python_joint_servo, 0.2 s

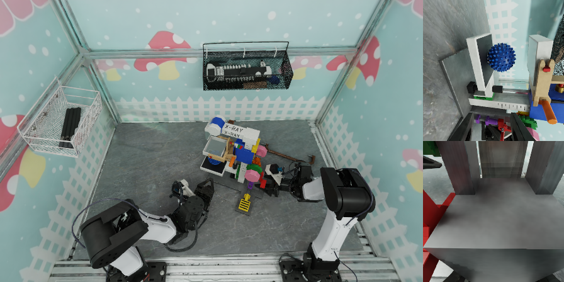R joints -3 109 34 33 -64 -39, 344 -170 53, 37 88 -29, 92 -38 0, 58. L joints -55 89 21 53 -31 -91, 287 50 120, 90 -38 -23, 17 -19 97, 45. Camera -121 48 892, 63 -1 -77, -1 -100 0
right.servo_j([-0.053, 1.909, 0.600, 0.572, -1.126, -0.688])
right.gripper.move(0.058)
left.servo_j([-0.960, 1.559, 0.370, 0.931, -0.535, -1.591])
left.gripper.move(0.045)

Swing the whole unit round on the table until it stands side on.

right.servo_j([-0.047, 1.908, 0.594, 0.587, -1.121, -0.677])
right.gripper.move(0.017)
left.servo_j([-0.925, 1.731, 0.388, 1.153, -0.476, -1.617])
left.gripper.move(0.046)
